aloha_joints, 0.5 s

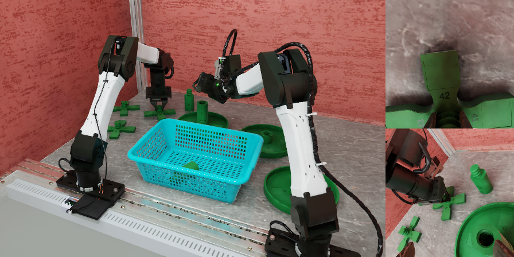R joints 41 123 88 15 -15 30, 445 132 176, 52 78 -34, 58 -61 -54, 75. L joints 3 135 111 -53 -7 -25, 510 355 30, 22 13 -97, 48 -88 -1, 23. Camera -559 -265 618, 80 35 -49, 40 -92 -1
[0.045, 2.360, 1.940, -0.917, -0.114, -0.430, 0.23, 0.716, 2.139, 1.541, 0.255, -0.262, 0.520, 0.78]

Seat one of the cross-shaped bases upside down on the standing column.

[0.084, 2.066, 1.646, -0.624, 0.071, -0.652, 0.00, 0.716, 2.139, 1.541, 0.255, -0.262, 0.520, 0.78]
